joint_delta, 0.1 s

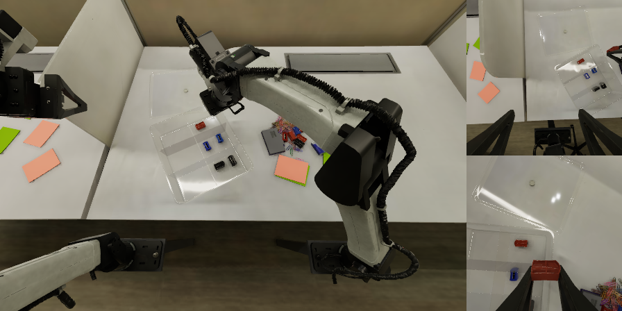R joints 43 134 126 -53 7 8, 431 63 121, 44 23 -87, 53 -84 4, 34. L joints 12 77 97 -84 7 12, 275 348 296, 46 -2 -89, -3 -100 1, 94. Camera 57 5 554, 41 1 -91, 1 -100 -1

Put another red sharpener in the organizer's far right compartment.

R528589580515537574490
